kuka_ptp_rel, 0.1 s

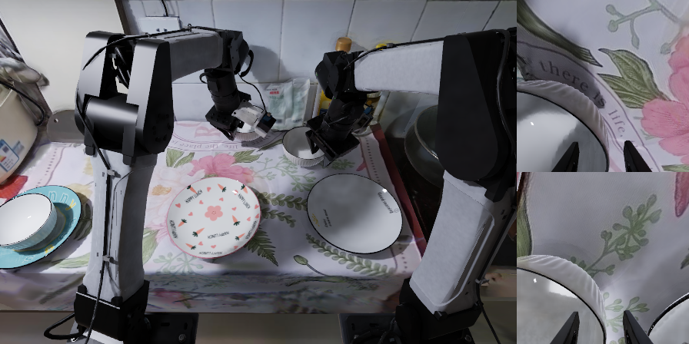R joints 14 108 77 -50 -4 69, 368 -128 53, 14 10 -98, -81 -56 -17, 41. L joints -17 129 109 -60 2 102, 456 79 55, 16 -9 -98, -85 50 -18, 41. Camera -88 14 544, 64 1 -77, 0 -100 -1

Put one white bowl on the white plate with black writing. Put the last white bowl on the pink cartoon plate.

R: PTP_REL {A1 0.01, A2 0.12, A3 0.21, A4 -0.31, A5 -0.04, A6 -0.02}
R: GRIP(32.8)
L: PTP_REL {A1 -0.01, A2 -0.04, A3 -0.10, A4 -0.01, A5 -0.03, A6 -0.01}
L: GRIP(32.2)
